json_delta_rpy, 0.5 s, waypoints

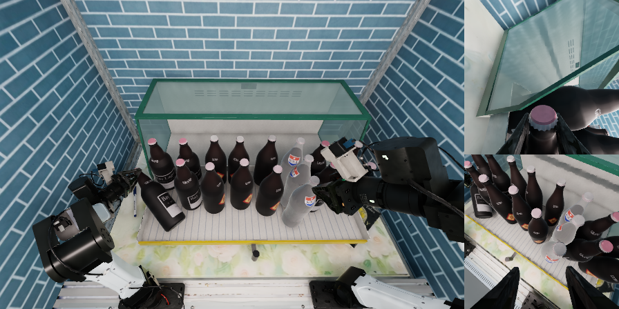R 192 -175 387, 58 39 -71, 56 -83 1, 59. L 382 417 162, 85 -52 -13, -9 -37 92, 33. Camera -61 61 798, 65 -2 -76, -1 -100 1

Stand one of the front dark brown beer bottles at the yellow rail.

{"right": {"position": {"x": -0.2, "y": -0.3, "z": -0.1}, "grip": 0.65}, "left": {"position": {"x": -9.6, "y": 7.1, "z": 89.4}, "rotation": {"roll": 14.7, "pitch": -15.6, "yaw": 0.9}, "grip": 0.00}}
